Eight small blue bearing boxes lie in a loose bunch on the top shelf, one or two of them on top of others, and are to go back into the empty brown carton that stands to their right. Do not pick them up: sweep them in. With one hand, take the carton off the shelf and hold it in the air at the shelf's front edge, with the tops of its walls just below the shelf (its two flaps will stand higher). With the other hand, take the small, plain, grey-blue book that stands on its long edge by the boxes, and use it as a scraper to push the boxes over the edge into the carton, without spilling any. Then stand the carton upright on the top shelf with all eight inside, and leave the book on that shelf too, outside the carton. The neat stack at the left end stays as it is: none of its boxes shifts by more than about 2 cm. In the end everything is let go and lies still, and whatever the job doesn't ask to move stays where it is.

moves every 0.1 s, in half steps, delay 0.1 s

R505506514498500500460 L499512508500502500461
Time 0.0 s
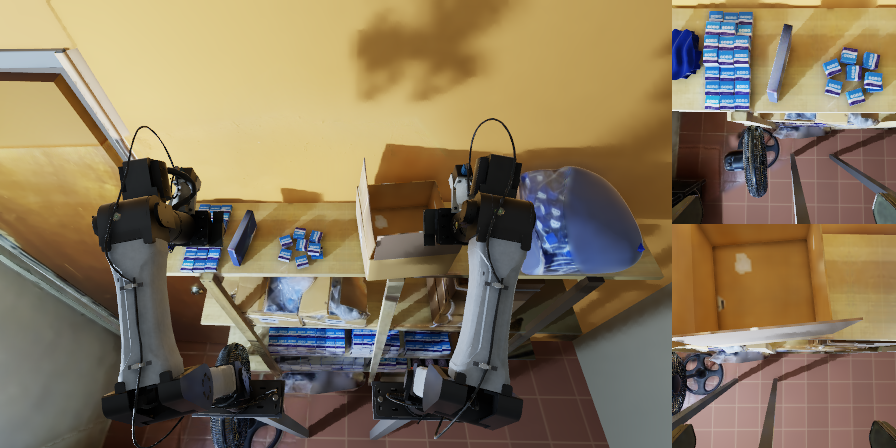C556 R554654347502587549600499498082 L425654348499587549600502500083

R513512529496498500460 L498526516500502500461
R526522560492496499472 L495550535502506500481
R534524585492492499491 L495568547502510500500
R547524614492490499500 L496590557500514498500
R555524627492488497500 L496604567500518498500
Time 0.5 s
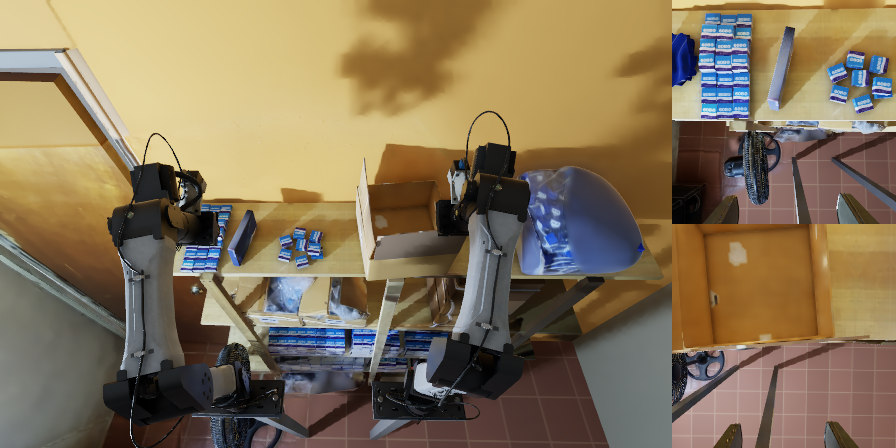C556 R559662358500592539600500499045 L423665356499587550600502497054

R555536629492488499500 L497616571498520496500
R552546623490488499500 L497620571498520496500
R547566608488488499500 L497618571500520496500
R544582598490490497500 L497618571500520496500
R535604571488492497500 L497616569498522496500
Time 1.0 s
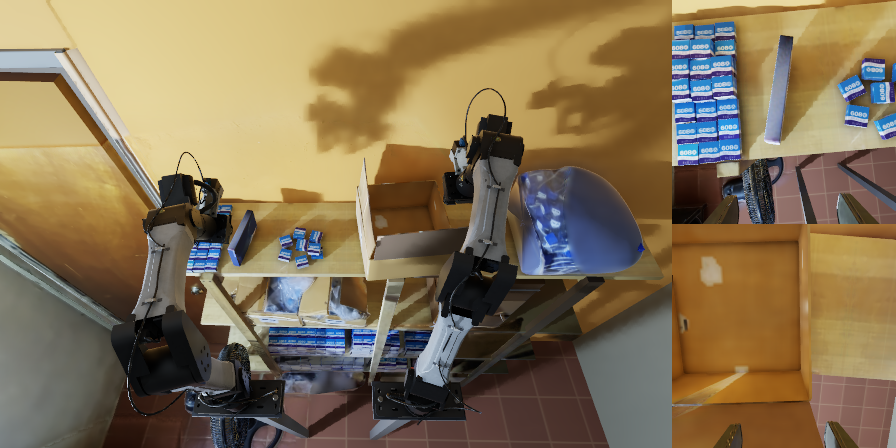C556 R569680385497597526600501506045 L421693375505587550599501487054

R532614555487496495500 L497616569500522496500
R528608539489498495500 L498602560500520498500
R523610526486498497500 L499588550500518498500
R518588516488498497500 L502560536502514498500
R513564511492498497500 L503540526502512498500
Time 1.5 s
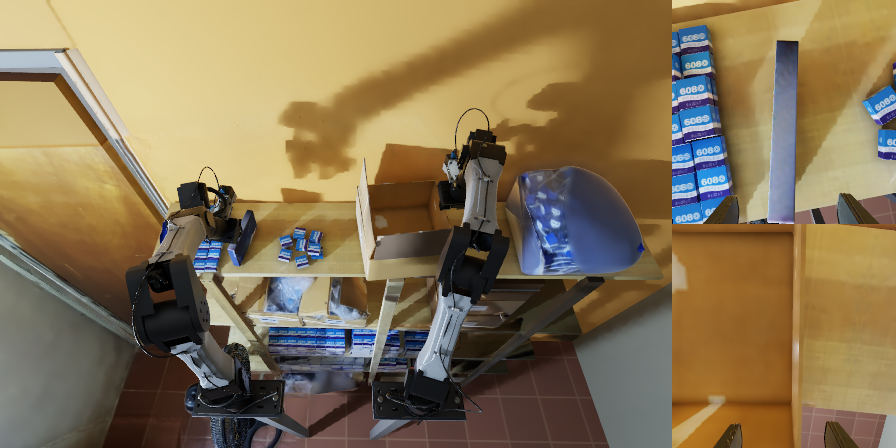C556 R572700392498598519600501507045 L420711386510587548598501479054

R511532507 L501518514502508498500
R509514505 L501508510504506498500
R507510505 L501498510506506497500
R507510505 L501498508504506498500
R507510505 L501500506504504498500
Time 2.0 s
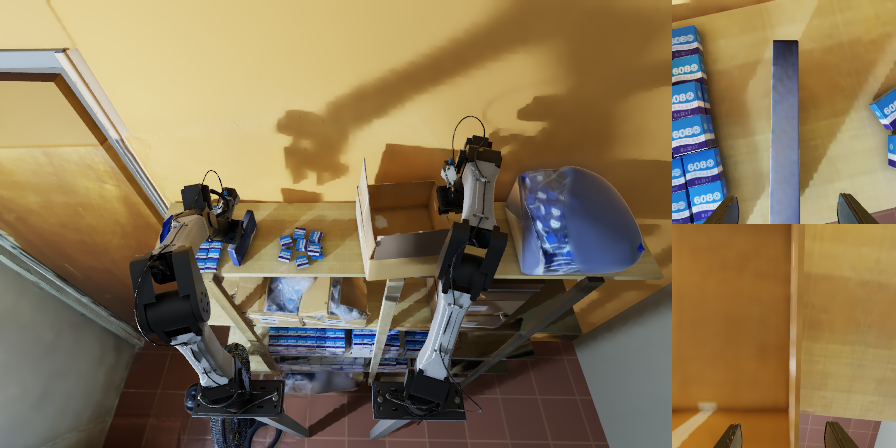C556 R573702392499598517600500508045 L421714387511587548597501477054

R504508504 L501500506
R504506502 L501498506
hold
hold
hold
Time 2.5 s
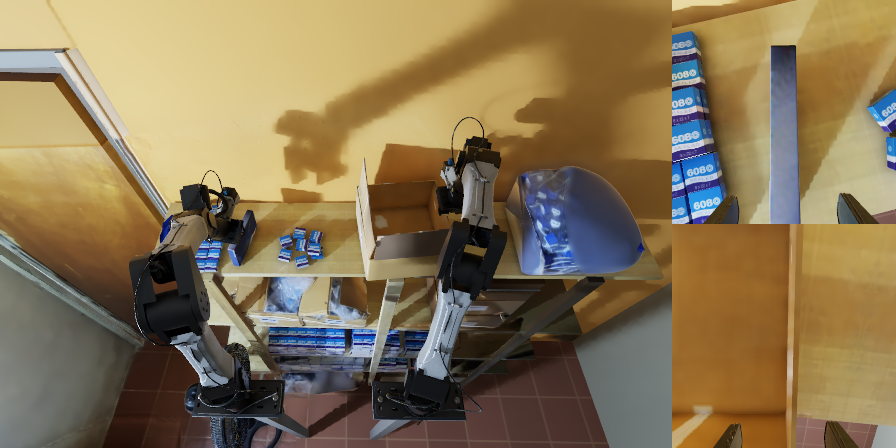C556 R573704393499599517600500508045 L421714387513586549597500475054

hold
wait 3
R500510502 L500510504
R500522504 L501522508
R501544506 L503544514
R501560508 L506562516
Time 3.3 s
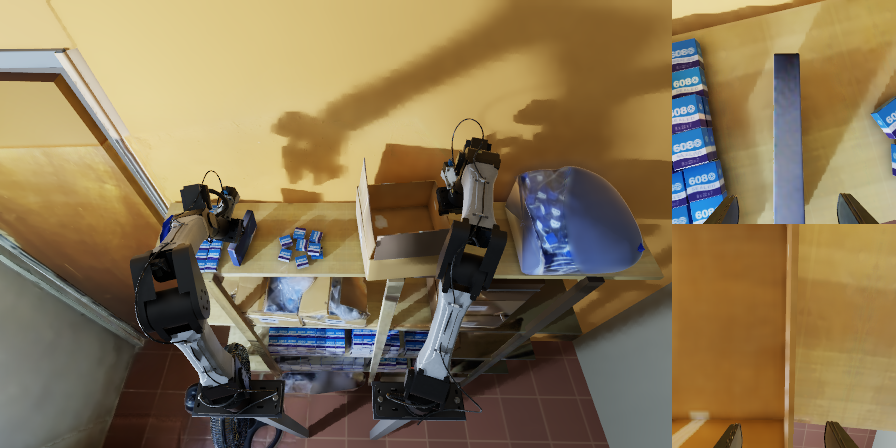C556 R574708394500598519600499508045 L420717391512585551597501475054

R501568506 L510570515494500499500
R498570504 L511568513494500499500
R498554502 L509550507
R498538502 L513536505
R496520500 L512520501
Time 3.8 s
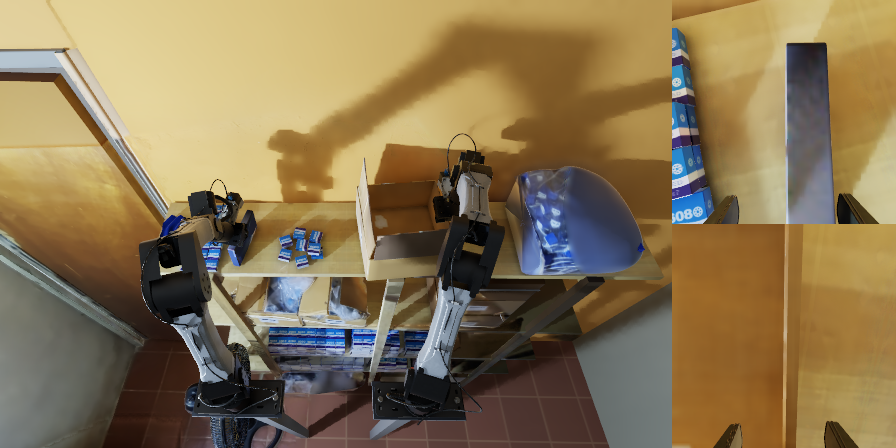C556 R575719396499598518600499508045 L419727394512586550597500475054

R496508500 L512512499
R496504498 L512506497
R496504500 L512504497
R496504498 L512506497
R496504500 L508506497
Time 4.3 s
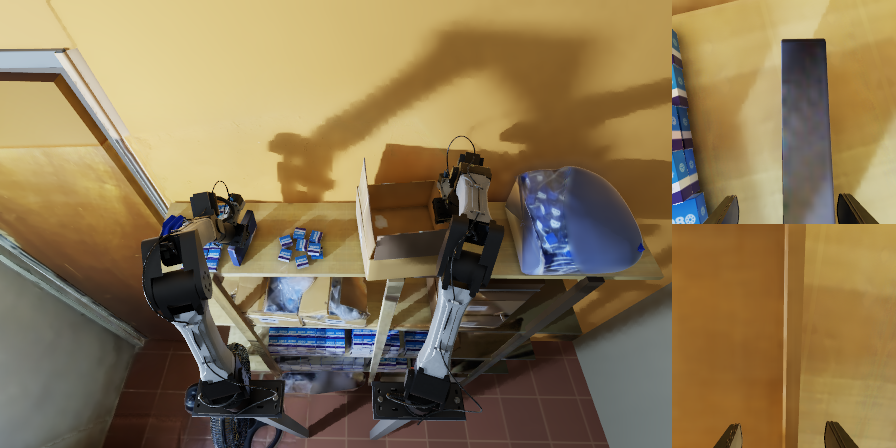C556 R575719396499598518600499508045 L421728394513586549597500474054

R496504500 L502504498
R496502500
hold
hold
hold
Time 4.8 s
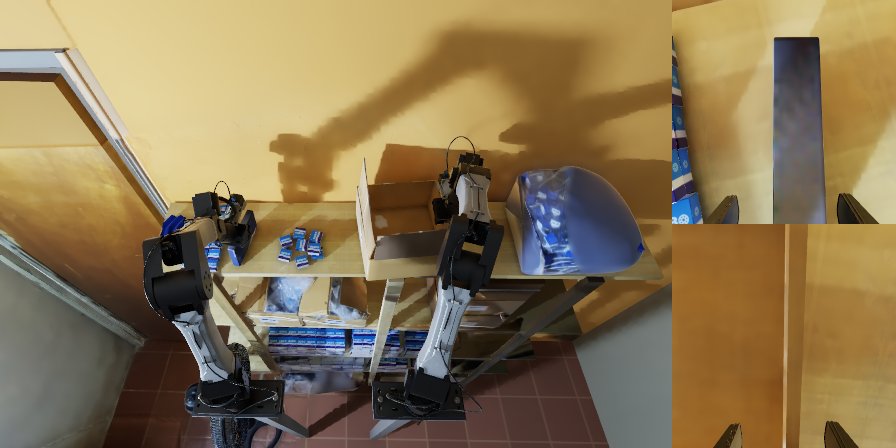C556 R575720396499598517600500508045 L421729394512586549597500475054

R500500500500500500460 L500502498498500500460
R500500500500500500460 L500500498498500500460
R500500500500500500479 L502500500500500500466
L500500500500500500480
L498500500500500500481
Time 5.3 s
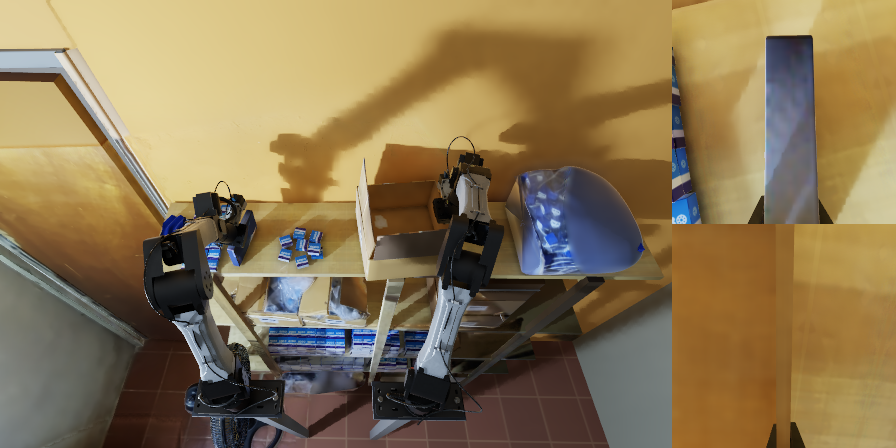C556 R575720396500599517600499508003 L421729394513586549597500475020

L498500500500500500481
R500486498 L500482502
R500474496 L501462506
R497446490 L512456523502520502490
R494418484 L524450542507538505490
R485422469506500501497 L536456565515560507490
R478428458514500501497 L546458580521574506490
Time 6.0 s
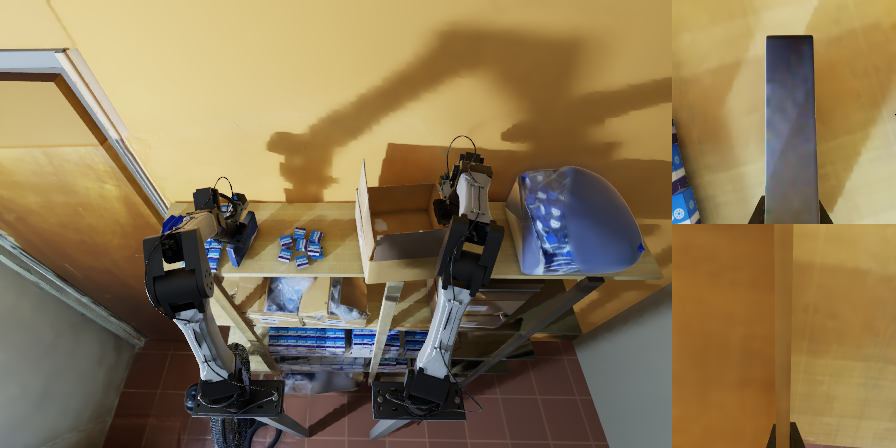C556 R574718391499599511600500508003 L423728394517590541594499465020

R476432456514500501497 L552460583525582506490
R479434468516500500497 L556460581525586506490
R487440493518500500497 L568462574524588504490
R492444503516500500497 L575460569526588501490
R493446509516500502498 L592464559526586499490
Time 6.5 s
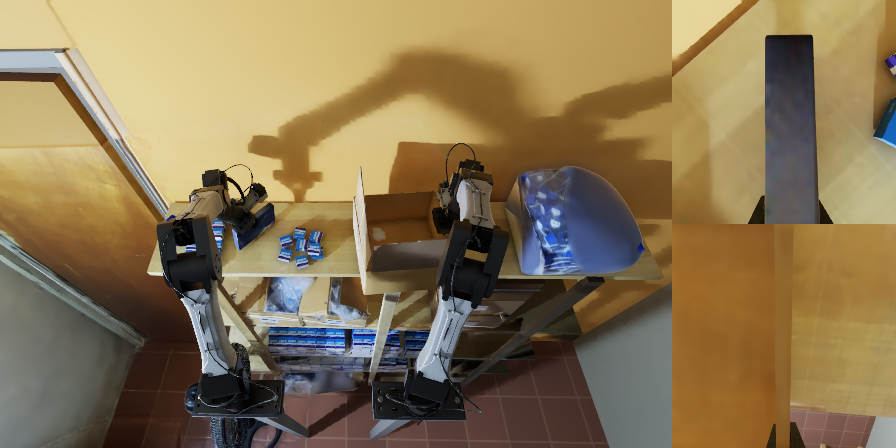C556 R572716383500600510600499508003 L434728406534589529563502422020

R493444511516500502498 L605468548526584495490
R493444511516500502497 L620470536523582494490
R491444511516500502497 L631474527521580492490
R491450511516500502497 L629474524521574492490
R491462509512500503497 L626476518519568490490
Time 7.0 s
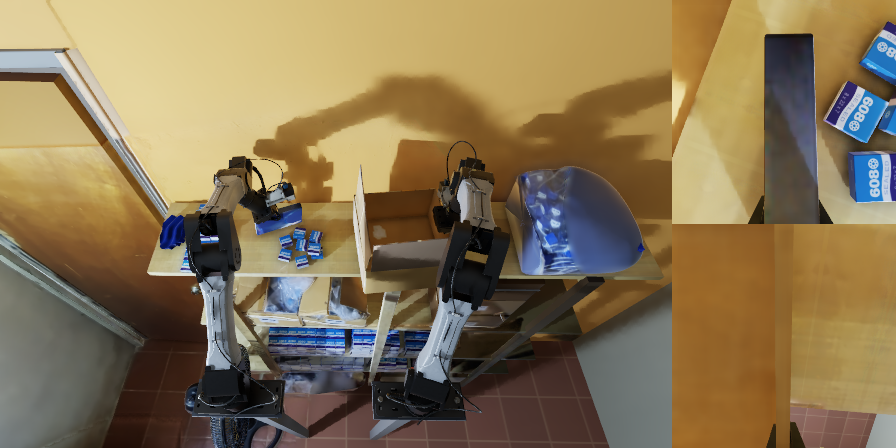C556 R572712384501599514600498508003 L454728410544589515524504403020

R492482505506500503498 L598476515517554490490
R496500502 L574476515517542488490
R500506500 L544476514513526489490
R500506500 L527476511511516489490
R500506500 L521474510511510489490
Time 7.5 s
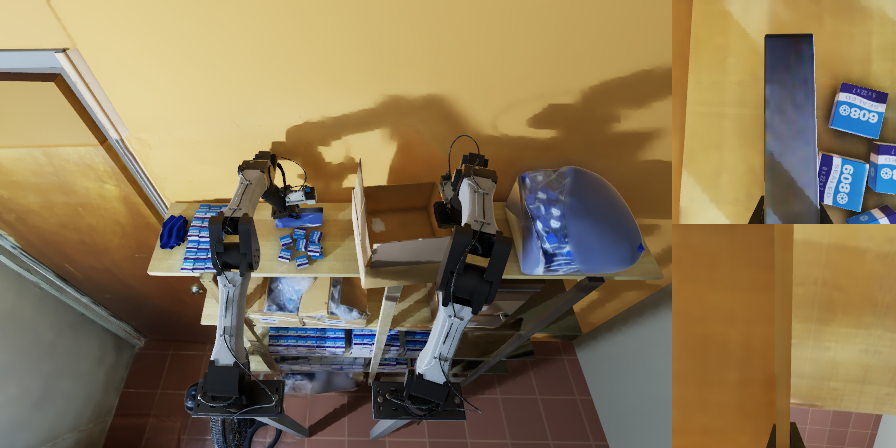C556 R571709384499598518600499508003 L465729410547588506502506400020

R500506500 L521476510509508489490
R500504500 L521476508509508489490
R500504500 L519476508509508489490
R500506500 L517476508509506489490
R502504500 L511478509507504493490
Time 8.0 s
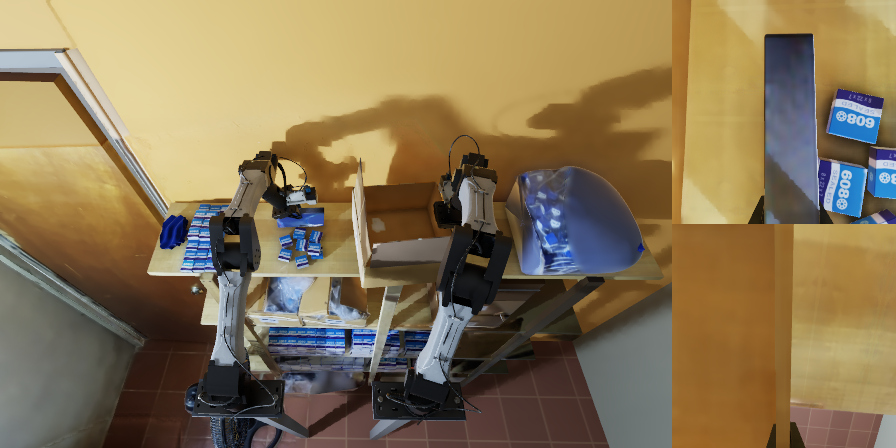C556 R571709384499598518600499507003 L467728410550587506499507400020

R502504500 L505482508506502495490
R500504500 L501486506
R500504500 L498494502
R500504500 L496496500
R500504500 L496496500
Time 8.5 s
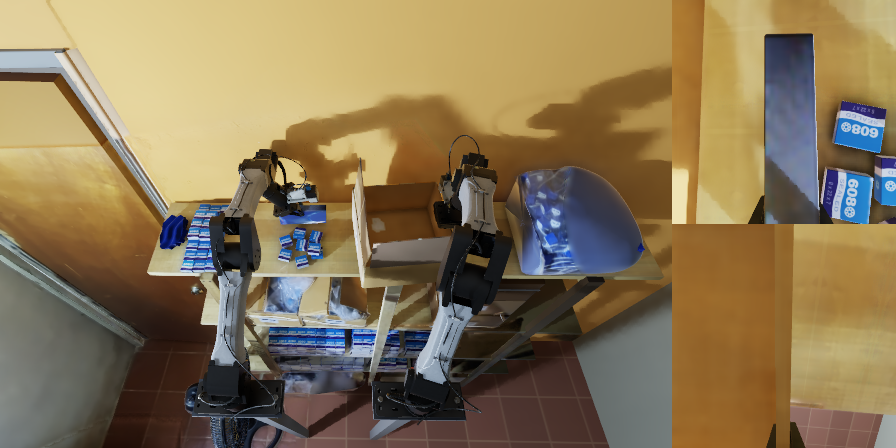C556 R571709384499598518600499507003 L468726411552585508498510401020

R502504500
R502504500
R500504500
R500504500
R500504500
R500504500
R500504500
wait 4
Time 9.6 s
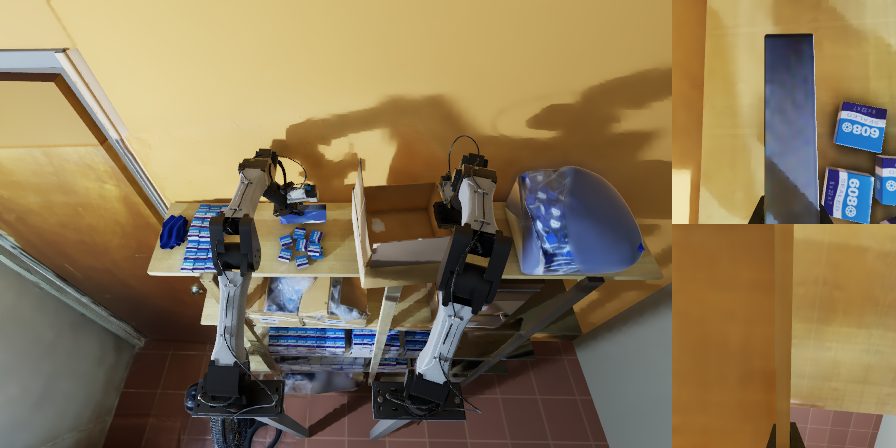C556 R571709384499599517600499507003 L468726411552585508498510401020

hold
R492500485 L500500500
R485500467
R469496427498504500498 L500502500
R454472402504506498497
R440452383510508495498
R431452374512508495498 L498504498
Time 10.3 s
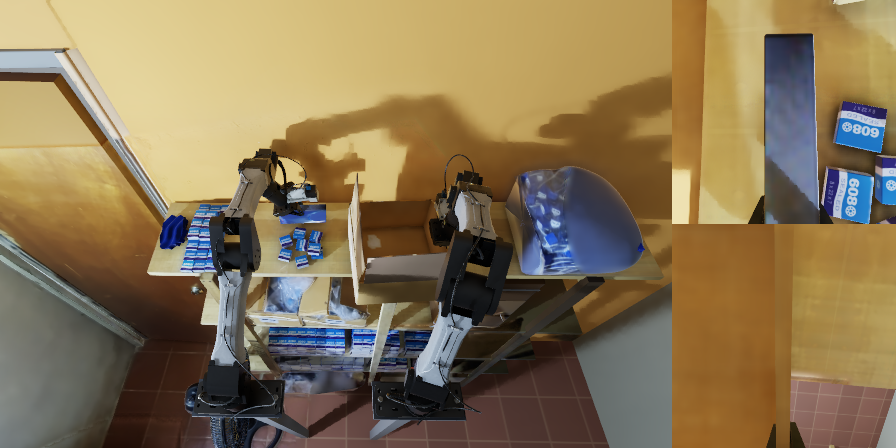C556 R565713369499599513600501505003 L468726411552585508498510401020

R426466365508508495498 L500504498
R426478365504510496498 L500504498
R425484375504510496498 L500506498
R422486383504510496498 L500506498
R411490396504510498497 L500506498
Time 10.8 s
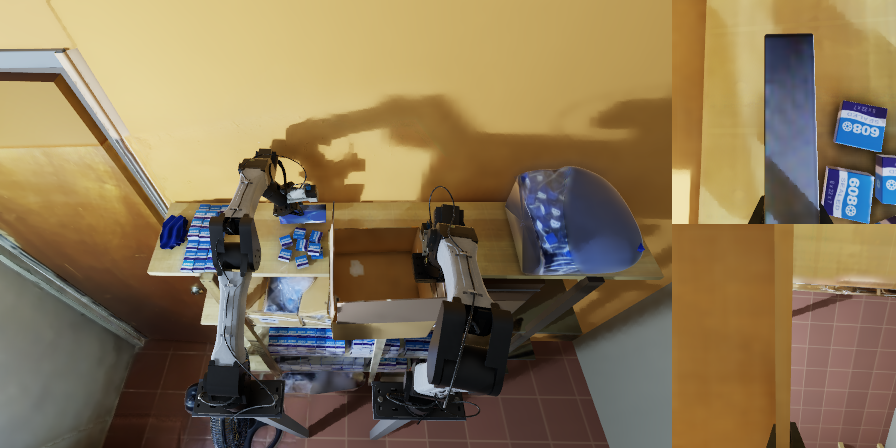C556 R546709339501599515600499503003 L468726411552585508498510401020

R405494409502510498497 L500506498
R405504431502512498498 L500506498
R410514444502514498498 L500506500
R424528463502518498498
R435536476504518498498
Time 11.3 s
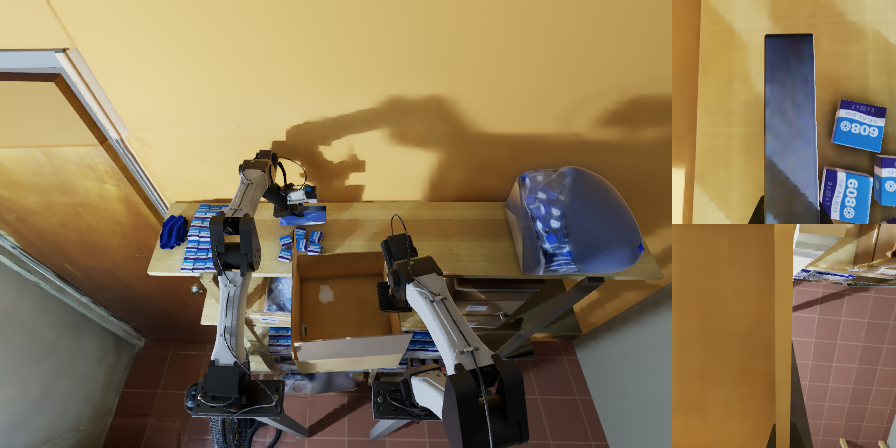C556 R525712326500599514600499505003 L468727411551585507498510400020

R453548491506518495498
R463562492504516496498 L500500500
R473578493501514494498 L500502500
R475586494501510494498
R468596499501508494497
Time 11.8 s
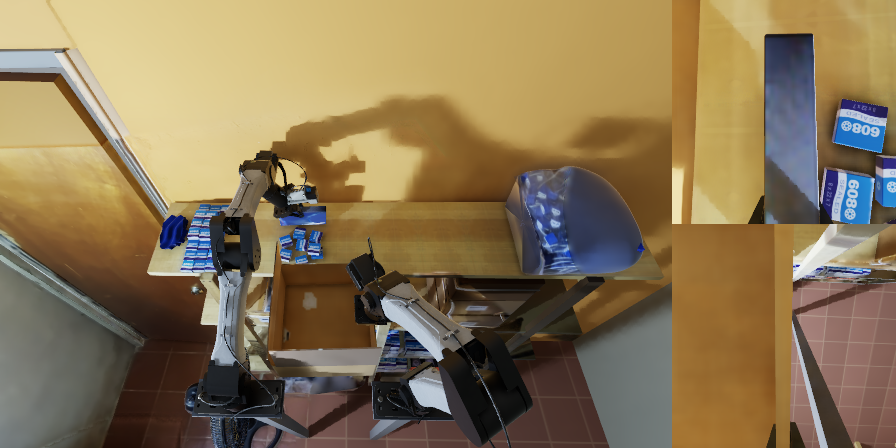C556 R516726325500599516600500500003 L468728411551585507498510400020

R462602502501506494497
R458604502501506494497 L500500500
R458602502501506492497
R455590510501506492498
R452578521503506494498
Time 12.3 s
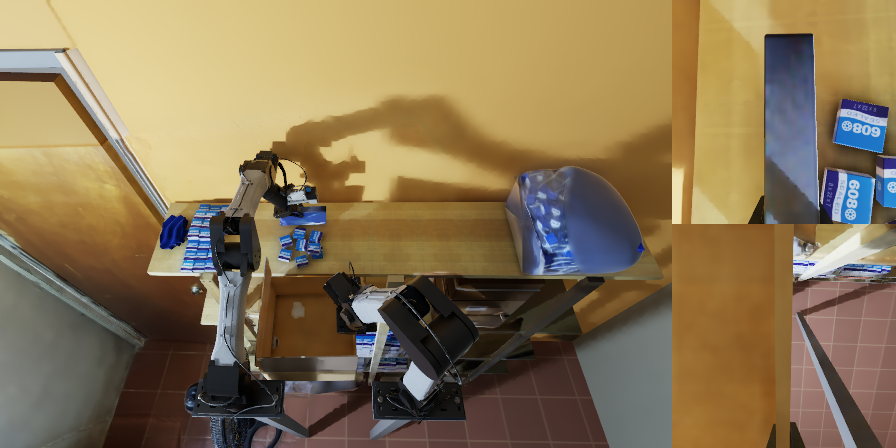C556 R504751324502599512600498500003 L468728411551585507498510401020

R453548533508506495498 L500502500
R448520547512504501498
R464500544514504501498
R477492534512502501497
R488490523512500499497
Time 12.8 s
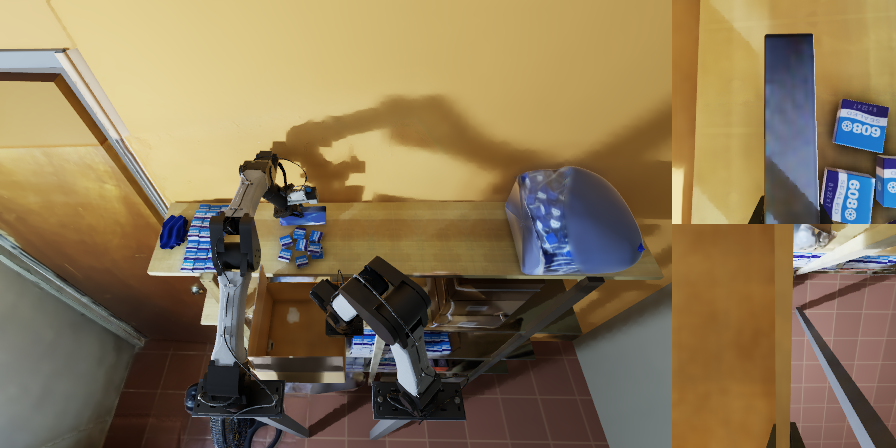C556 R499757327503599512600497498003 L468728411552585508498510401020

R488490521510500499498
R488490521510500499498
R488490523510500499498
R492492519510500499498
R495494513506500499498
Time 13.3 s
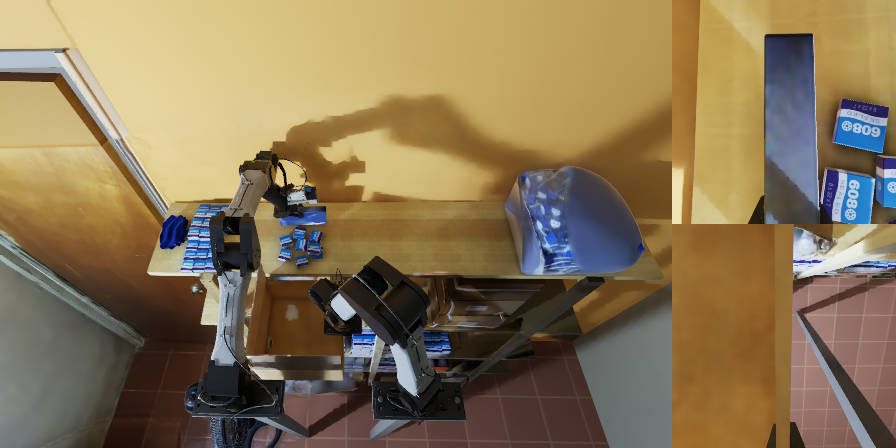C556 R498756329503599515600497497003 L468728411552585508498510401020

R499496506
R498496504
R498498504
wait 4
L500502482500500504490
L501502466501500506490
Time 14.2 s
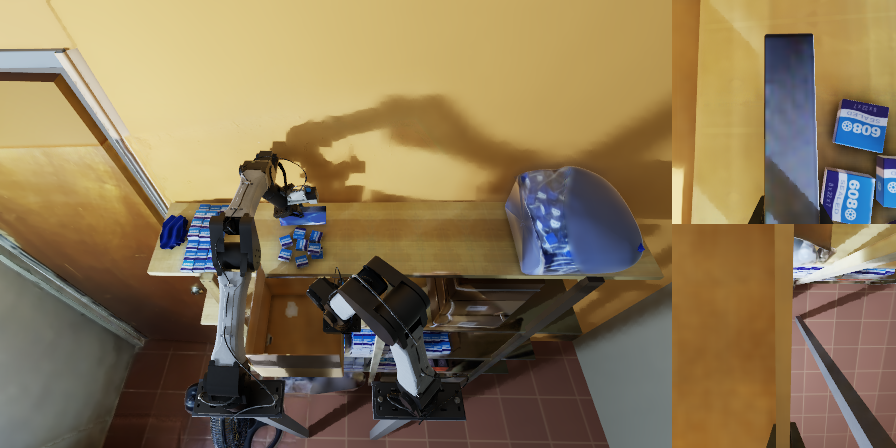C556 R498756330503599516600497497003 L468728411552585509498511401020

L499502444497500506490
L499502426493500507490
L498502420492498505490
L498500422492498505490
L496498422492498505490
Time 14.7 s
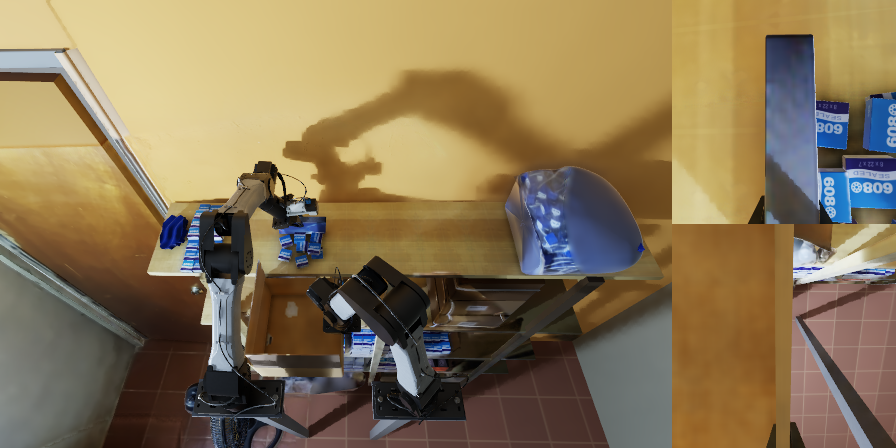C556 R498756330503599516600497497003 L468728398551586510497513401020

L499498424494498505490
L498496422494498505490
L500496422494498503490
L502496421494498503490
L503496423494498503490
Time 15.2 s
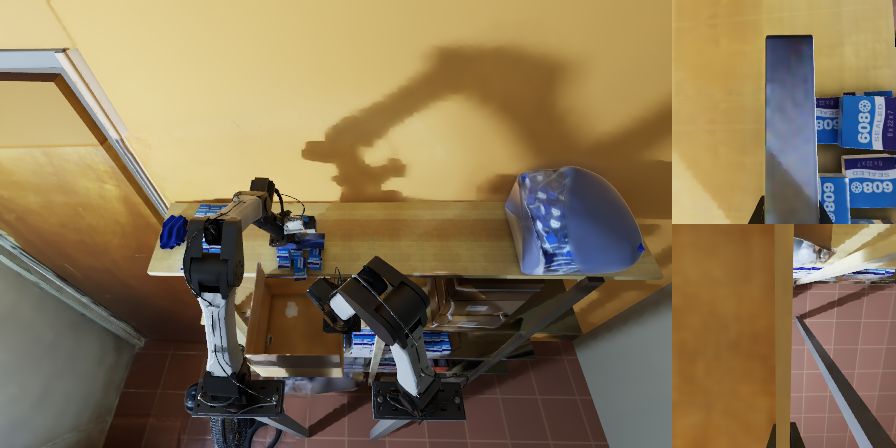C556 R498756330503599516600497498003 L467728384550586510498513401020

L503496423494498503490
L503496425
L503486431
L502478438
L502472464
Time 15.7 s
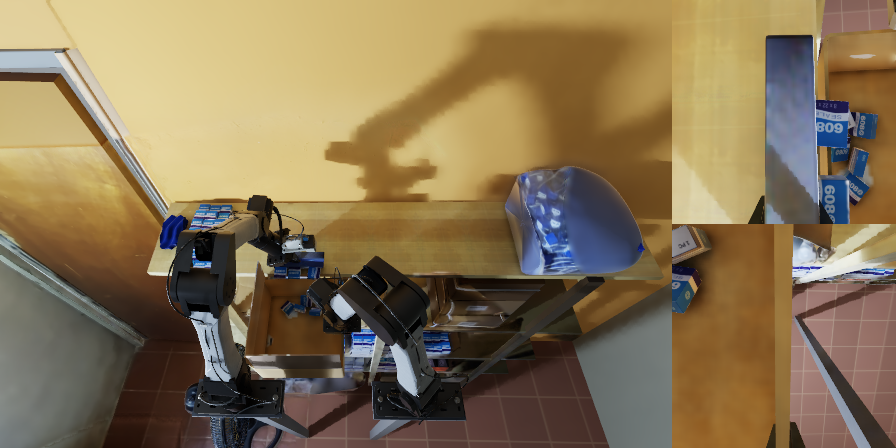C556 R498756330504599516600496498003 L467728367550586507498510400020

L501466488
L496454520500492502490
R498498502 L490444543498486502490
L475440597502464502490
L465448638504446500490
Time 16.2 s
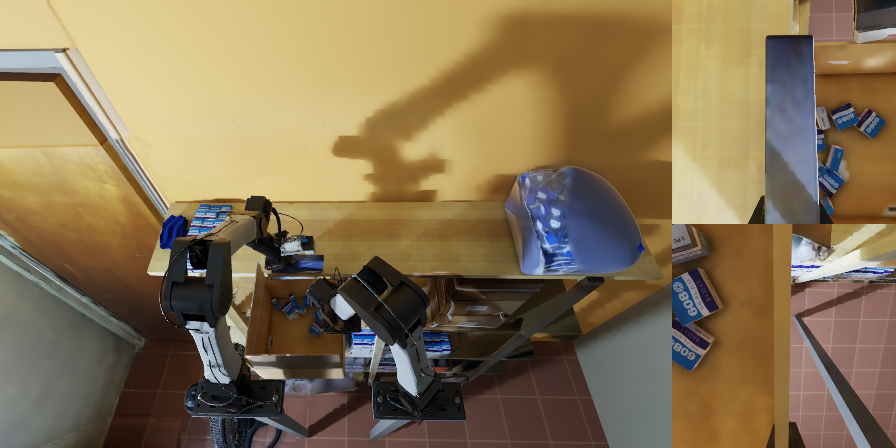C556 R498756330504599516600496499003 L466719373549586512506510401020

L442474628494432499490
L428496608486424499490
L417504572486420497490
L409502555490418497490
L403504534490418497490
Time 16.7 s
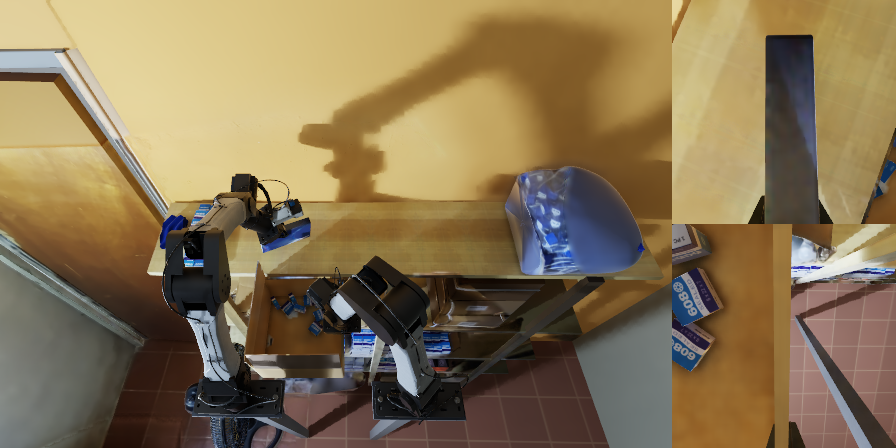C556 R498756330504599516600497498003 L454717390542586529545508411020

L399512514487418495490
L398504508489418495490
L397490512494416497490
L397484514496418498490
L399486514496418498490
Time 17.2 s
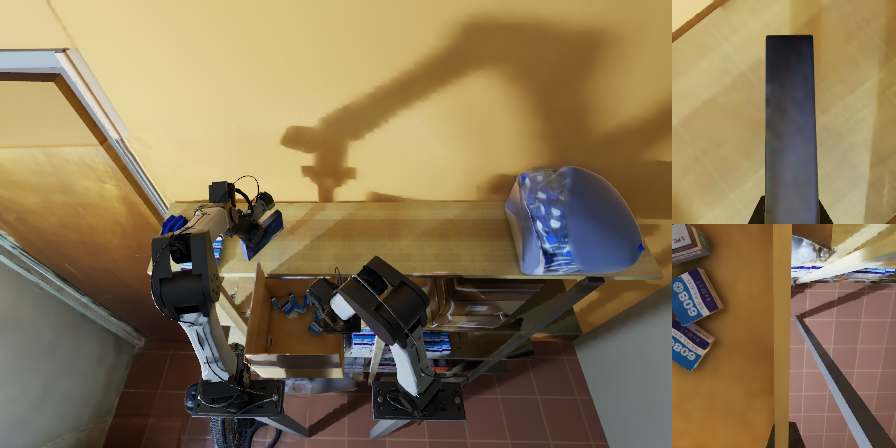C556 R498756330504599516600497498003 L435722392527587541583501444020

L411508511496432498490
L425526509498444500490
L448536505498464500490
L466544499494478501490
L478538498492486503490
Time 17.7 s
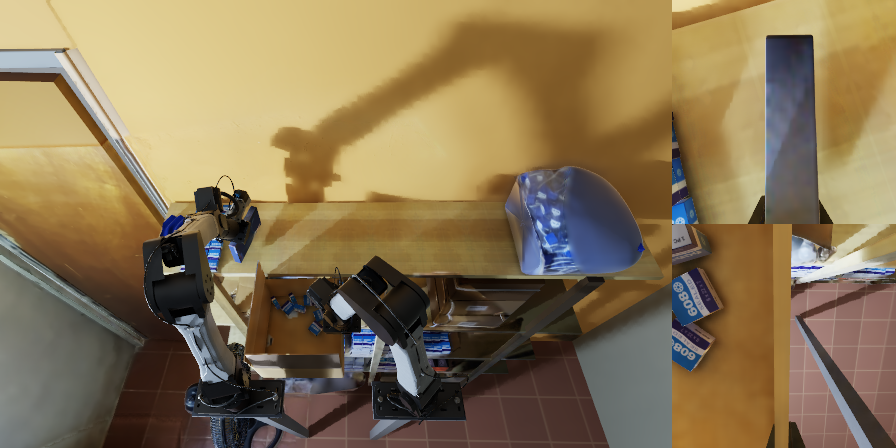C556 R498756330503599516600497498003 L424726394515586548596499471020

L482532498492490503490
L484520500494492505490
L484516502496494504490
L484516502496494504490
L484516502496494504490
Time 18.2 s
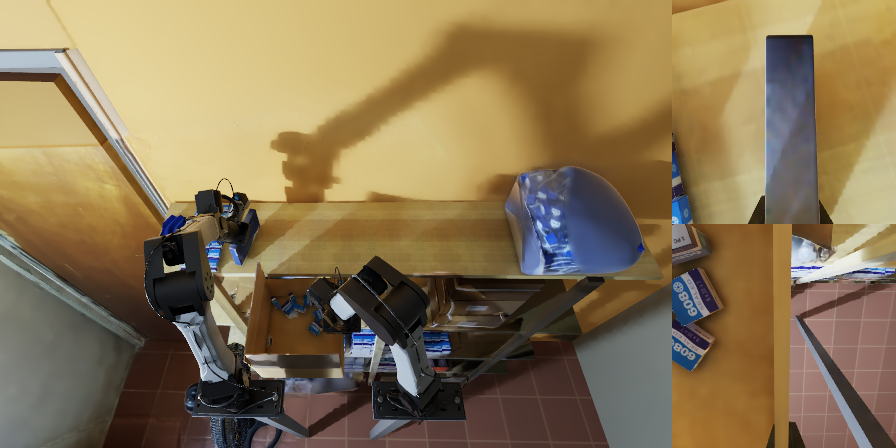C556 R498756330503599516600497498003 L423727393514587547596499472020

L486512501496496502490
L490506501
L492502503
L492502503
L492502503
L492502503
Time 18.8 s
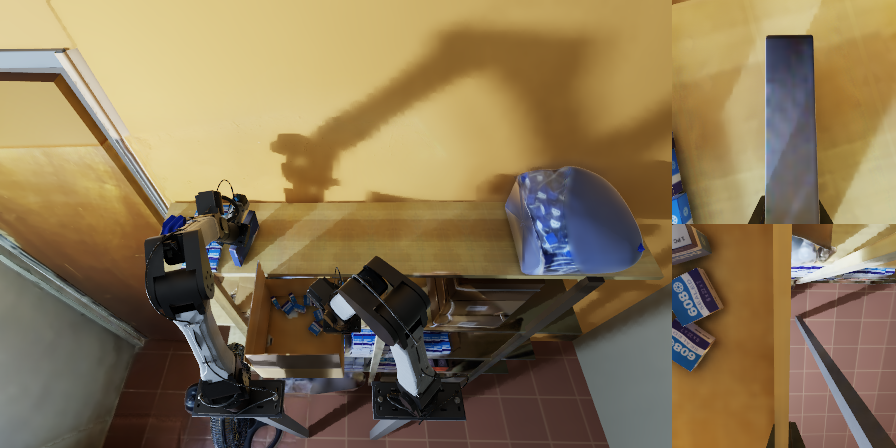C556 R498756330503599516600497498003 L423729393514587547596499473020

L494502503
L494502503
L494502503
L496502502
hold
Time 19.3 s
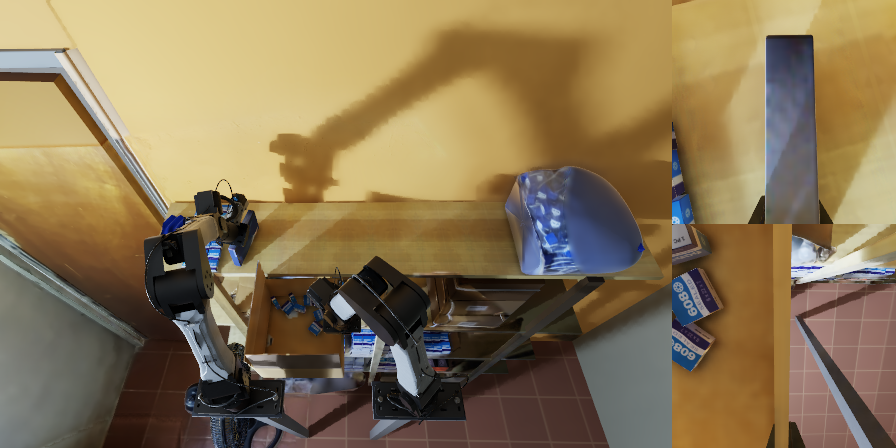C556 R498756330503599516600497498003 L422729394514587547596499474020

hold
hold
R508486495 L500502498498500502540
R517472492502500502497 L500502500498498502540
R533440487503500506497 L502500498500500500534
R545416484501500506497 L508492501502502498506
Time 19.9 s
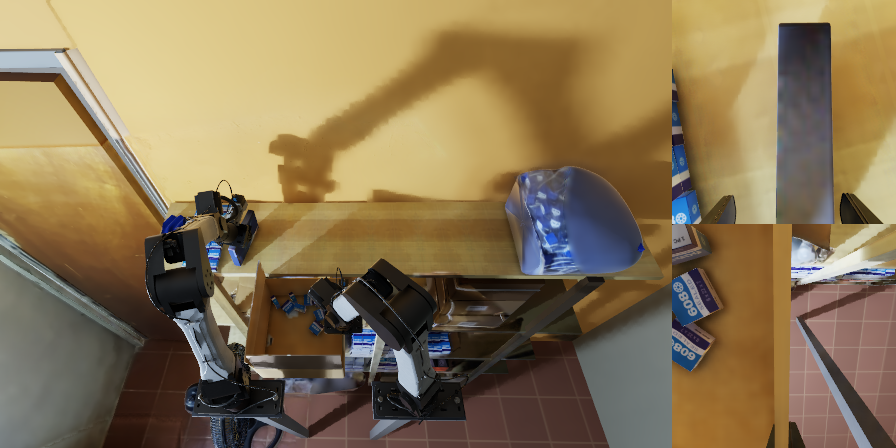C556 R500751328502598517600498497003 L420730393510588545597501476061

R545388488 L508476497
R532370495501496506497 L507460493
R518358504501494506497 L503426490506502497500
R504346520503492510497 L499388490510502499500
R488358565507494511497 L495360494516502498500
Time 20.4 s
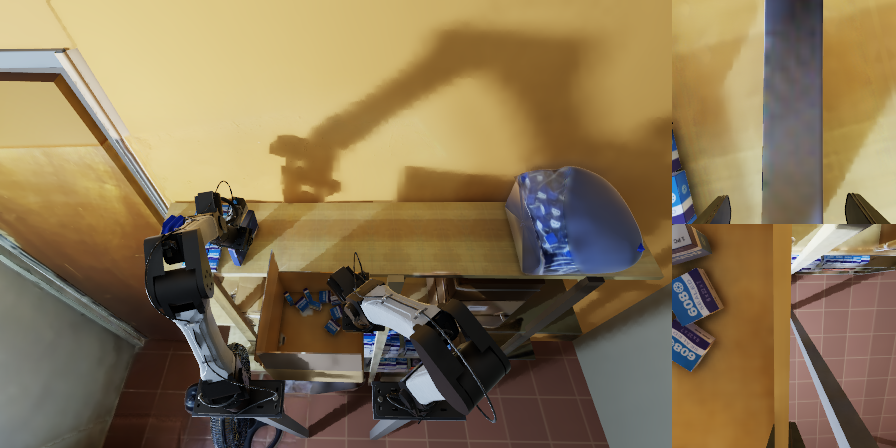C556 R512723324505599514600496495003 L421724388511591540597498476063

R487378598509494513497 L496356498518504500500
R487428634507494509497 L500388498514504499500
R491472650500492504497 L504418498512506499500
R491506654494490501497 L506448499510506499500
R491512656494488503497 L506460501510506499500
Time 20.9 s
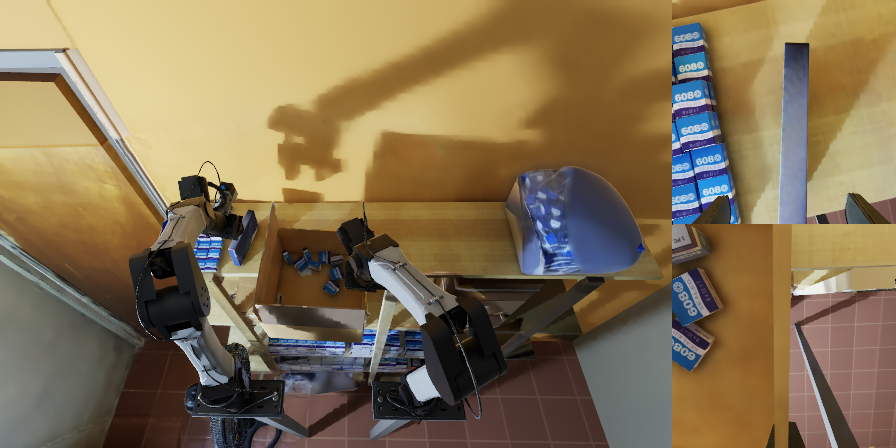C556 R513713351503599517600498493003 L419711387511590543597499478063

R486506662499488506497 L506464503510506499500
R482500669501488508497 L506464503510506499500
R482502665499490508497 L506464503510506499500
R485508658497490508497 L508466503510506499500
R488520640497490508497 L506470503510506499500
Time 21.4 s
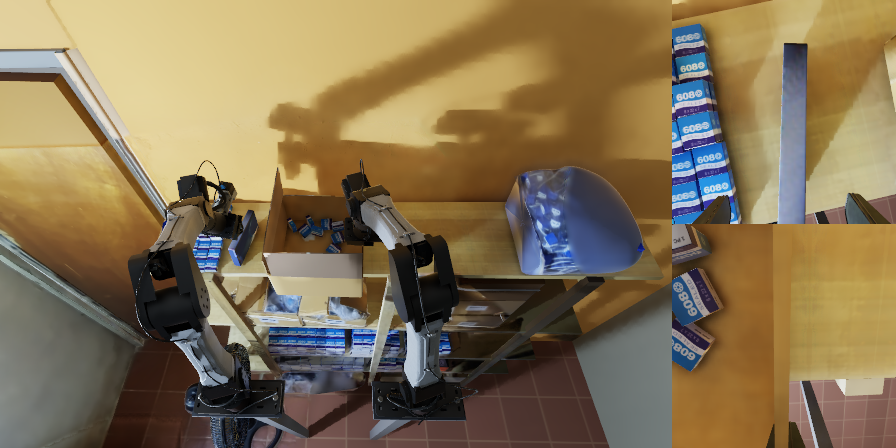C556 R513713381504598517600497494003 L419709388511589544597499477063

R486528622497492508497 L504480502506504499500
R485534576497492508497 L502494502
R484540542497492510497
R483530516497492510497
R481518514497494510497
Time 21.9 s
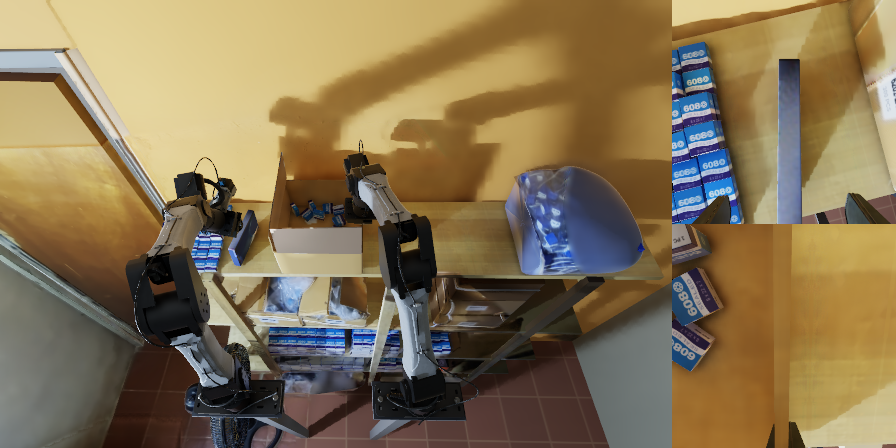C556 R514718396503598517600497496003 L420706388512588547597500475063

R483516510497496508497
R485516508495496509497
R485516508495496509497
R485516508497496508497
R486512505497496508497
